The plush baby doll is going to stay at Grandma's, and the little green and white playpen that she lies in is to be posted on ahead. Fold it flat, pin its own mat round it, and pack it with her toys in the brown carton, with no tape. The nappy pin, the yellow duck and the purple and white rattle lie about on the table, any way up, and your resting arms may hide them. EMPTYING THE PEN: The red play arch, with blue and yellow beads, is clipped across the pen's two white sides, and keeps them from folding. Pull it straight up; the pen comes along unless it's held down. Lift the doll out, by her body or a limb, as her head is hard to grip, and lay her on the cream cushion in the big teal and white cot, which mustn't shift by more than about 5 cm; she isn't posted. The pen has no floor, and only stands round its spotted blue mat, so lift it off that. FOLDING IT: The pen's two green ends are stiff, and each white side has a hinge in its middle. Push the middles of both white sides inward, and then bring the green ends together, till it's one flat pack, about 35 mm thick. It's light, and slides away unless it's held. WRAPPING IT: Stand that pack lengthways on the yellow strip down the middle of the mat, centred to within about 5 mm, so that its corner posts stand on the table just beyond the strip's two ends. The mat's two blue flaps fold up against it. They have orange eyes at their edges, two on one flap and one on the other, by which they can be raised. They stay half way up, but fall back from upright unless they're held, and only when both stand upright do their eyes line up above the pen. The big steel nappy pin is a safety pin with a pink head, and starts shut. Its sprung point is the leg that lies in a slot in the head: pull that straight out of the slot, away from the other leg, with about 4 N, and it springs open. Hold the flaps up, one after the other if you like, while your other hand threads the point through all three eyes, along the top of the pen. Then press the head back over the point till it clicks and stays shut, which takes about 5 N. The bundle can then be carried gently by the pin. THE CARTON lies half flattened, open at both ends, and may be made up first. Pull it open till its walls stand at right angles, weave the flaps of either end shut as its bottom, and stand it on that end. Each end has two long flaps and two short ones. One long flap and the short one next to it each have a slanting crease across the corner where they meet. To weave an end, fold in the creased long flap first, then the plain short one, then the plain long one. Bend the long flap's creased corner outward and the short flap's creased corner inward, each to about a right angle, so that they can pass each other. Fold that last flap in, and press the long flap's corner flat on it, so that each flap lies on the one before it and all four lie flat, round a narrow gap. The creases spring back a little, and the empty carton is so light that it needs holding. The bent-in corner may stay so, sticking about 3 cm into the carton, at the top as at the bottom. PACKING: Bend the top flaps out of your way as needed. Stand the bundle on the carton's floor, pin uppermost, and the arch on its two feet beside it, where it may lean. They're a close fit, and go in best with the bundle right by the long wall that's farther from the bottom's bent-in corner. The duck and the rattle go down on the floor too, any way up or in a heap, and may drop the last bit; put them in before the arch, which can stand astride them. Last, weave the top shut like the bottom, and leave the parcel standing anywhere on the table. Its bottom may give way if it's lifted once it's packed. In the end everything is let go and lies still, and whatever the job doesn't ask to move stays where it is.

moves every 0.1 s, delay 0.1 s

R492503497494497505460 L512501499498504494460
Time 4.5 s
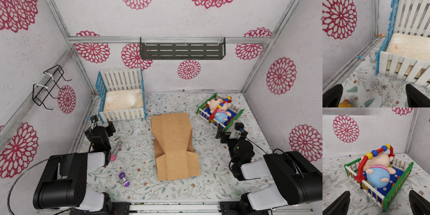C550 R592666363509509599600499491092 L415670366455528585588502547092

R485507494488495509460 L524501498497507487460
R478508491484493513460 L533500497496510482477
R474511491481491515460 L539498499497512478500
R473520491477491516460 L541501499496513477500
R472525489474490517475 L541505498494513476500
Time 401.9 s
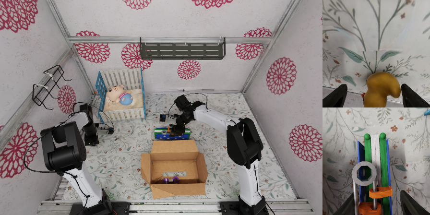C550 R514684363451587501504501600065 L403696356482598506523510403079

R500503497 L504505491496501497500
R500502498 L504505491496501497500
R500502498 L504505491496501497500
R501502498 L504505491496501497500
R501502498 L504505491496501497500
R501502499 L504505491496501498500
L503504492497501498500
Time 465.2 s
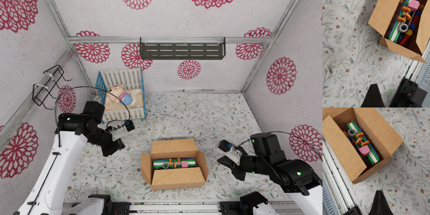C550 R561650308442574534548498588000 L465645320542590513547491412000

R490516486499486504500 L533504480478486504500
R487517489499490504500 L533504482479486504500
R487515493501493504500 L533504483479486505500
R488513497502496504500 L532506486480487505500
R488512499502498504500 L532508488481487504500
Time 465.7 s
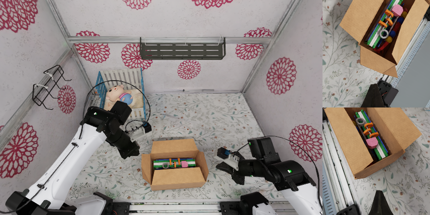C550 R561659304438574525538501593000 L480647313539592493555471422000

R487506500502499504500 L531510490482488503500
R487501502502500503500 L531511493484489502500
R486496502502501503500 L533511496485490501500
R486496503501502503500 L534512499486491500500
R487497502500502502500 L525507500491493500500
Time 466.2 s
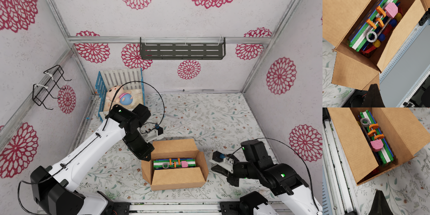C550 R556662304436573524534500594000 L491652309536590476564458436000

R487497502500503502500 L516502501495495499500
R483498502500503502500 L508498501499497499500
R479500502500503502500 L505497501
R477503503500503502500 L504498501
R477506504499504502500 L504498501
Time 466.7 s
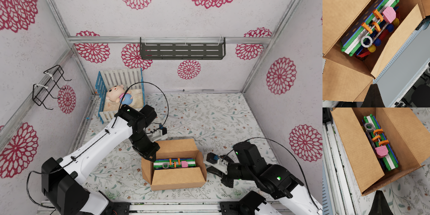C550 R550662302436573523533499594000 L495654309537589472567454442000

R479509505499504503500 L504498501
R481509505500505503500 L504499500
R486506505500504503500 L504499500
R489505505501504503500 L504499500
R491505505501503503500 L504499500
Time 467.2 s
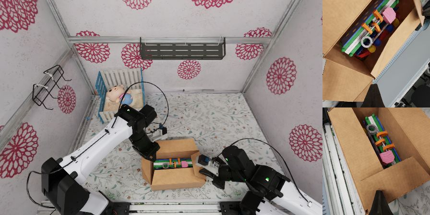C550 R544667302436573524534500594000 L495654309537589472567454442000

R492507503 L504499500
R493507502 L504499500
R494508501 L503499500
R494510500 L502499501
R495510500
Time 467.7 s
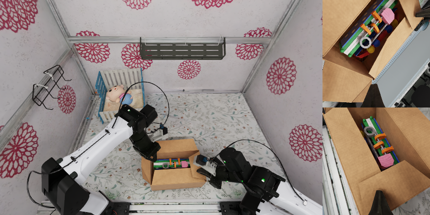C550 R542669303435571526536499593000 L496653309537589473567454442000

R496508499
R498506499
R499506498
R500506497
R500506497
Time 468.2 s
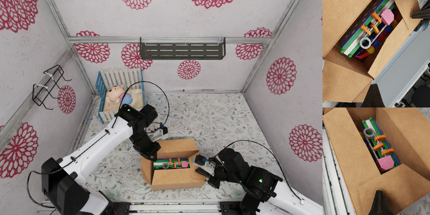C550 R541670304434570527536498593000 L496653309537589473567454442000

R500506497
R500506497
R500506497
R500506497
R501506497
R501506497497500499500
R502506497497500498500
R502506497497500498500
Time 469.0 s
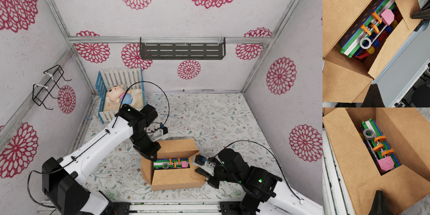C550 R541670304434570527537499593000 L496653309537589473567454442000

R502506497498499498500
R502505497
R502505497
R502505497
R502505497
R502505497
R502505497
R502504497
R502504497
R502504497
R502504497
R502504497
R502504497 L501508500
R502504497 L501516500
R501504497 L502524500
R501504497 L502528499
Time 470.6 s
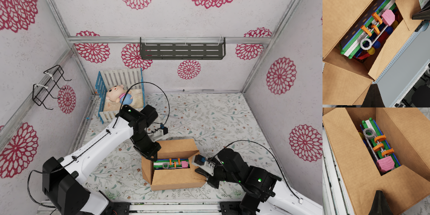C550 R541670304434570527537499593000 L497655309537589472567454442000

R501504497 L503527501
R502504497 L504526502
R502503497 L503526503
R502503497 L503525503
R502503497 L503523502
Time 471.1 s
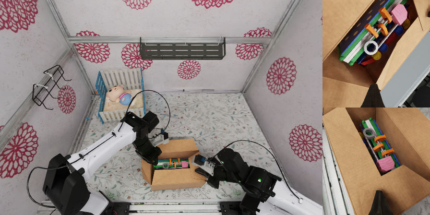C550 R541670304434570527537499593000 L497665309537589472567454442000

R502504497 L502520502
R502504497 L502518501
R501503497 L501518501
R501503497 L501514497
R501504497 L502510493
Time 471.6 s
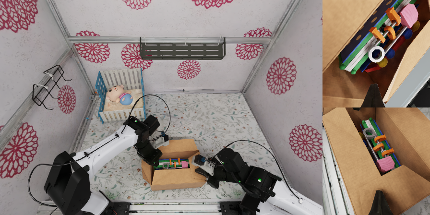C550 R541670304434570527537499593000 L498670310537589473567454442000

R502504497 L503507491
R502503497 L503505489
R502503497 L502503489
R502504497 L502500489
R502504497 L502495490
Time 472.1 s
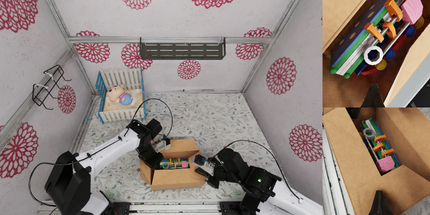C550 R541670304434570527536499593000 L499673307536589472567454442000

R502503497 L501492488
R502503497 L501491486
R502503497 L501490484
R502503498 L502490482
R502503498 L502490481
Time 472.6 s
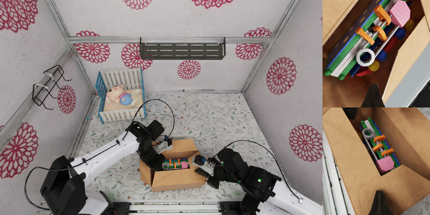C550 R540670304434570526536499593000 L502670304538589474566454441000

R502503498 L500492485
R502503499 L499494486
R502503499 L499495487
R502503499 L500495487
R502503499 L500496487
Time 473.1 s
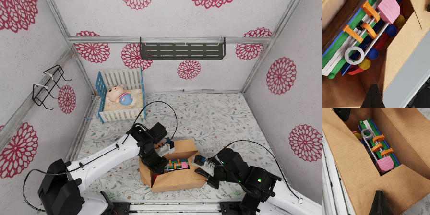C550 R540670304434570526536499593000 L504669301538589473566454441000

R502503499 L500498488
R502503499 L500499488
R502503499 L498500489
R502503499 L497501491
R502503499 L496501494
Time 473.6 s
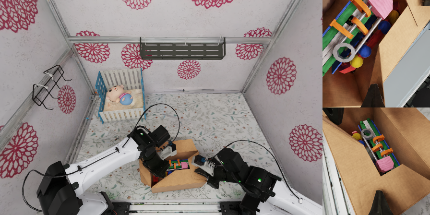C550 R540670304434570526536499593000 L505668297537589473567454441000

R502503499 L496501495
R502503499 L496501495
R502503499 L496501495
R502503499 L496501495
R503503499 L496501496
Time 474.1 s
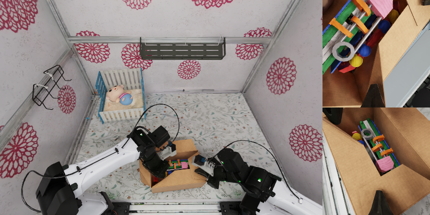C550 R540670304434570526536499593000 L505668297537589473567454442000

R502503499 L497501497
R502503499 L498501499
R502503498 L499502499
R502503499 L499502499
R502503499 L499501499
R502503499
R502503499
R503503499
R503503499 L499501499
R502503499
R502503498
R502503498
R502503499
R502503499
R503503499
R503503499 L497494505
R502503499 L495486511
R502503498 L495480519
R502504498 L497475527501499498500
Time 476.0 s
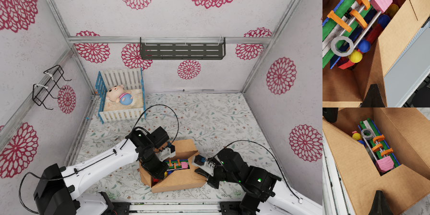C550 R540670304434570526536499593000 L504666296537589472567454442000

R502503499 L503480536502497497500
R502503499 L507484541502496496500
R503503499 L508489534501497497500
R503503499 L511490537502496496500
R502503499 L512489540503496495500
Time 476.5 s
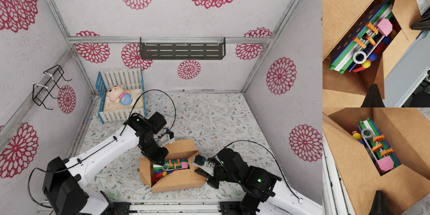C550 R540670304434570526536499593000 L505660308540588476569454445000

R502503498 L513489540503496495500
R502503498 L512492545503495494500
R503504499 L512494547503495494500
R502503499 L510496540503496495500
R502503499 L509499543504497495500
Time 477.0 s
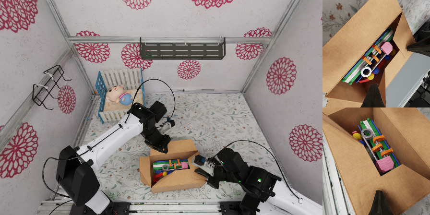C550 R540670304434570526536499593000 L508657321545587480571452449000

R502503498 L509501546504497495500
R502503499 L508501541504498495500
R503503499 L507505544504497495500
R503503499 L507506546504498495500
R502503499 L508507554505498495500
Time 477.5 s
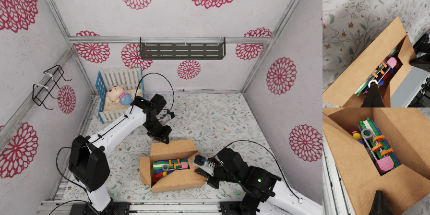C550 R540670304434570526536499593000 L510659333548586483572451452000

R502503498 L507510558505497495500
R502504498 L505514545505498496500
R503504499 L504516533504499496500
R503503499 L503518521504500496500
R503503499 L503521515504500496500
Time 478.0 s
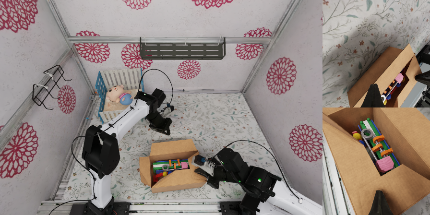C550 R540670304434570526536499593000 L512664346550585486573450453000

R502503498 L501524512503500497500
R502503498 L501521511503500497500
R502503498 L503514513505500496500
R503503499 L503509513505500497500
R503503499 L503507513504500497500
